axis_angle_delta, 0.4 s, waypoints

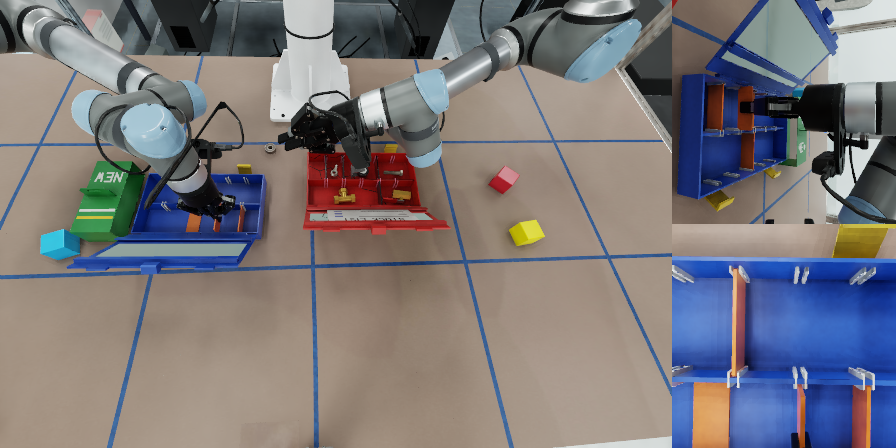R 476 -242 53, 0 0 -100, 1 100 0, 3. L 381 -51 217, -1 -91 -42, 0 -42 91, 25. Camera 803 7 704, -41 7 -91, 5 100 5

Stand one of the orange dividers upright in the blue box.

right position: -0.1 0.0 -0.5; rotation: -0.25 -0.47 -0.85 0.1; gripper: 0.0
left position: 0.0 0.0 0.0; rotation: 0.72 0.55 0.43 0.1; gripper: 2.4
